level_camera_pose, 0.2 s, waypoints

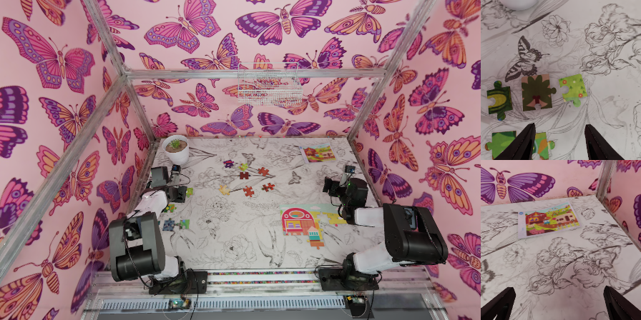R 438 785 524, 12 42 90, 99 3 -14, 92. L -270 802 471, 3 83 55, 99 5 -12, 53. Camera 879, 0 77 63, 100 0 0
R609696381512542590599503486092 L432700368503583555599505488053

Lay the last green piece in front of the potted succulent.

L438701372502584553599505489060
